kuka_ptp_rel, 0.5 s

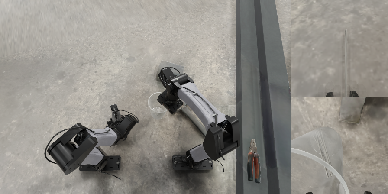R joints 26 86 74 -72 -1 72, 245 -103 153, 6 6 -100, -72 -68 -9, 55. L joints -44 77 13 5 -44 -48, 245 167 23, 75 26 -62, 30 -95 -4, 19. Camera -123 17 952, 47 -1 -88, -1 -100 1

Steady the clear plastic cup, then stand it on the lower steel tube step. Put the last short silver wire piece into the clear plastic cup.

R: PTP_REL {A1 0.10, A2 -0.53, A3 -2.72, A4 2.17, A5 -0.01, A6 0.00}
R: GRIP(49.8)
L: PTP_REL {A1 -0.11, A2 5.53, A3 -1.18, A4 6.43, A5 -0.26, A6 -0.28}
L: GRIP(17.4)
